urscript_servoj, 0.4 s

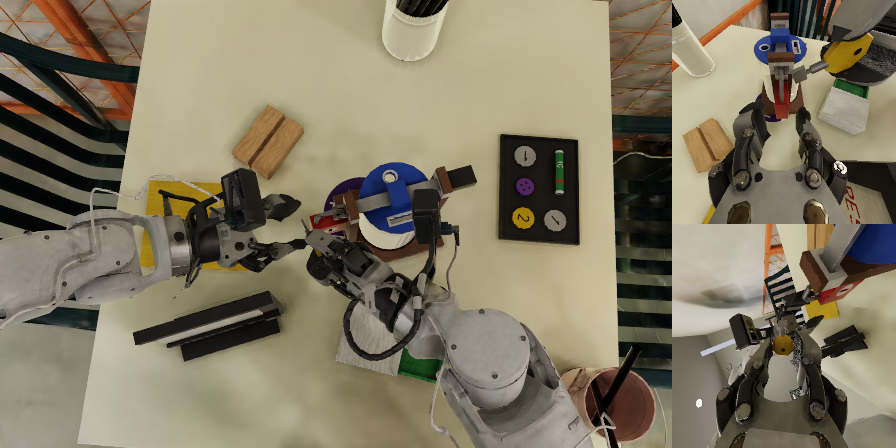R joints -89 -66 64 -128 17 44 18, 354 12 208, 54 75 -38, -32 -24 -92, 29. L joints 16 -39 21 -97 33 -11 18, 391 45 134, 30 -89 -35, -95 -32 1, 38. Camera 215 -20 915, 23 2 -97, 7 -100 0
servoj([-1.5497, -1.1506, 1.1250, -2.2330, 0.3037, 0.7594, 0.3151]) # right
rq_move(194) # right
servoj([0.2745, -0.6871, 0.3681, -1.7005, 0.5728, -0.1958, 0.3128]) # left
rq_move(173) # left

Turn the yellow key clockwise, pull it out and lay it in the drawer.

servoj([-1.1955, -0.9165, 0.7852, -2.3227, 0.9760, 1.0011, -0.3996]) # right
rq_move(255) # right
servoj([0.2704, -0.6721, 0.3705, -1.7098, 0.5753, -0.1991, 0.3152]) # left
